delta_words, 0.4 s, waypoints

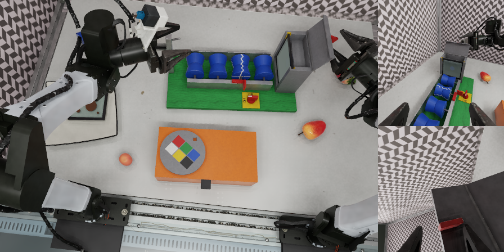R 393 591 444, -50 8 86, -24 94 -23, 50. L -14 539 407, 93 11 35, 35 0 -94, 70. Camera 799, 1 94 33, 100 -1 0

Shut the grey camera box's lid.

R left 6 down 11 away 14 tipnear 3 cw 1 tipleft 1 open 1 L right 0 tipaway 0 close 1
